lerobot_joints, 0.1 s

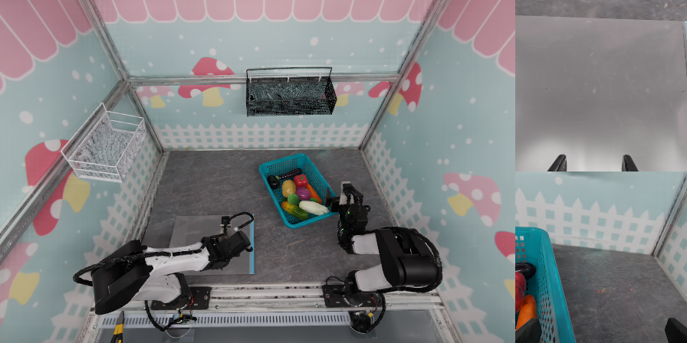R joints 0 84 12 66 5 -8, 365 -319 137, 99 -9 -10, -7 -98 16, 93. L joints -59 74 27 -20 -31 -53, 197 147 22, 60 -1 -80, 1 -100 1, 39. Camera -132 34 876, 63 -1 -77, -1 -100 0
{"right_j1.pos": 0.2, "right_j2.pos": 83.7, "right_j3.pos": 12.4, "right_j4.pos": 66.0, "right_j5.pos": 5.1, "right_j6.pos": -8.1, "right_grip.pos": 100, "left_j1.pos": -58.7, "left_j2.pos": 74.1, "left_j3.pos": 26.5, "left_j4.pos": -20.2, "left_j5.pos": -30.9, "left_j6.pos": -52.7, "left_grip.pos": 42}

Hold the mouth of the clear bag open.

{"right_j1.pos": 0.2, "right_j2.pos": 83.7, "right_j3.pos": 12.4, "right_j4.pos": 66.0, "right_j5.pos": 5.1, "right_j6.pos": -8.1, "right_grip.pos": 100, "left_j1.pos": -55.3, "left_j2.pos": 70.7, "left_j3.pos": 23.8, "left_j4.pos": -21.4, "left_j5.pos": -28.0, "left_j6.pos": -49.8, "left_grip.pos": 41}
